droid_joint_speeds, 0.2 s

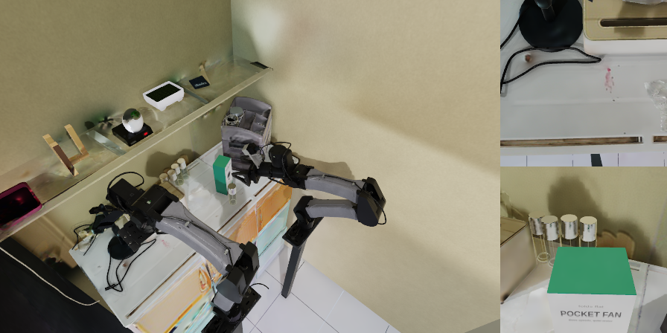R joints 7 37 24 1 -13 -3, 289 -141 179, 91 35 -21, 35 -94 0, 88. L joints 12 77 98 -84 7 12, 276 262 253, 46 -2 -89, -2 -100 2, 92. Camera -212 374 946, 45 -52 -73, -76 -65 0

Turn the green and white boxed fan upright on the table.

[0.08, 0.24, -0.06, 0.44, 0.15, 0.01, 0.05, 0.00, 0.00, 0.00, 0.00, 0.00, 0.00, 0.00]
